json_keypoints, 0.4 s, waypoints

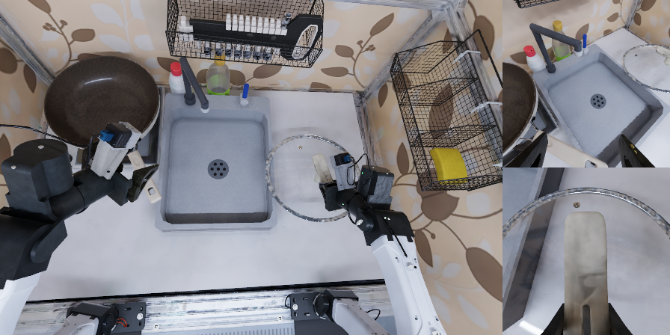R 331 -304 162, 56 13 -82, 20 -98 -2, 35. L 339 164 342, 64 -52 -57, -63 -78 1, 66. Camera 143 9 862, 32 -13 -94, -4 -99 12
{"right": {"points": [263.7, -320.2, 260.4, 325.7, -277.3, 163.1, 336.7, -331.0, 161.9]}, "left": {"points": [262.0, 227.2, 410.2, 311.6, 131.2, 342.7, 365.4, 197.8, 341.8]}}

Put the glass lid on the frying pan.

{"right": {"points": [243.0, -291.2, 310.4, 313.7, -250.5, 221.9, 321.2, -269.0, 221.6]}, "left": {"points": [267.1, 216.6, 408.7, 295.1, 108.5, 347.1, 362.9, 161.6, 345.1]}}
